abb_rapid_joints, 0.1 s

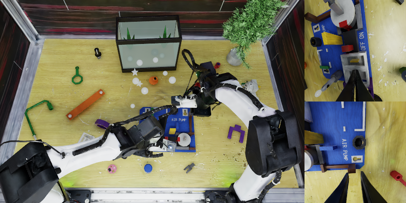R joints 15 107 73 -51 -12 -74, 333 -177 55, 3 22 -98, 100 -1 3, 27. L joints -58 97 55 -22 -1 46, 208 -11 46, 24 -35 -91, -94 16 -31, 0. Camera 4 -5 857, 42 -1 -91, 0 -100 1
T_ROB_R: MoveAbsJ [15.0,106.9,73.5,-50.6,-12.0,-74.0], vmax, fine, tool0;
T_ROB_R: g_MoveTo 27.3;
T_ROB_L: MoveAbsJ [-57.5,97.2,54.7,-22.2,-0.7,45.7], vmax, fine, tool0;
T_ROB_L: g_MoveTo 0.0;

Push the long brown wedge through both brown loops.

T_ROB_R: MoveAbsJ [15.6,109.0,71.2,-47.9,-11.4,-73.5], vmax, fine, tool0;
T_ROB_R: g_MoveTo 26.6;
T_ROB_L: MoveAbsJ [-57.7,100.0,53.0,-22.2,-0.6,45.1], vmax, fine, tool0;
